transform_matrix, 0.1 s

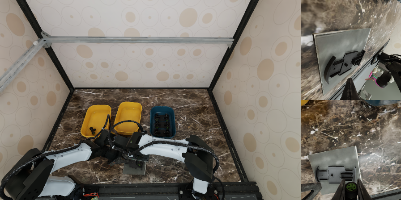R 165 -13 83, 23 -9 -97, -22 -97 3, 20. L 149 67 44, -12 -74 -66, 14 -67 72, 0. Camera -116 -44 866, 65 -2 -76, -2 -100 2
right matrix: 0.947 -0.220 0.233 0.165 -0.205 -0.975 -0.087 -0.013 0.246 0.034 -0.969 0.083; gripper: 0.020
left matrix: 0.982 0.145 -0.118 0.149 0.010 -0.675 -0.738 0.067 -0.186 0.724 -0.664 0.044; gripper: 0.000

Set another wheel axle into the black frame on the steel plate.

right matrix: 0.933 -0.271 0.238 0.157 -0.267 -0.962 -0.050 -0.012 0.242 -0.017 -0.970 0.060; gripper: 0.015
left matrix: 0.983 0.144 -0.117 0.149 0.010 -0.674 -0.739 0.067 -0.185 0.725 -0.664 0.044
